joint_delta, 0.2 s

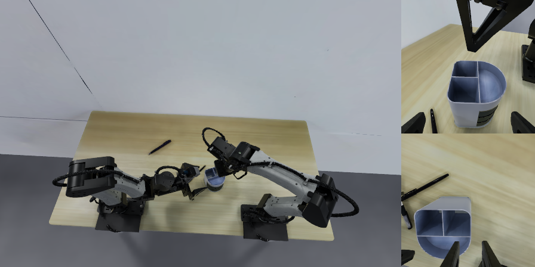R joints 56 71 58 -65 8 34, 151 -127 143, 23 9 -97, 37 -93 0, 25. L joints -75 85 13 56 -8 -2, 117 -29 102, 38 -88 -29, -92 -40 0, 94. Camera -175 -37 979, 50 2 -86, 5 -100 1

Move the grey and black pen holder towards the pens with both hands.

R500500500500500500499 L496496511522508511500
